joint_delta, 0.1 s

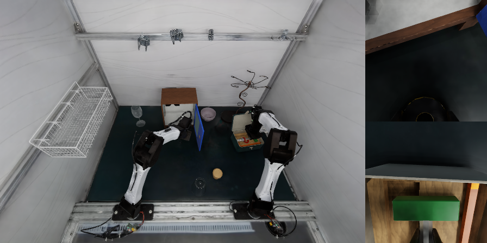R joints -10 123 100 -64 7 67, 415 -401 59, 4 -14 -99, -98 -22 -1, 12. L joints -32 129 91 -22 -8 -12, 468 38 14, 49 -16 -86, -31 -95 0, 44. Camera -130 65 883, 64 -1 -77, -1 -100 1

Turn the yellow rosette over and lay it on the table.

R500511518482505504488 L500501502497500500491
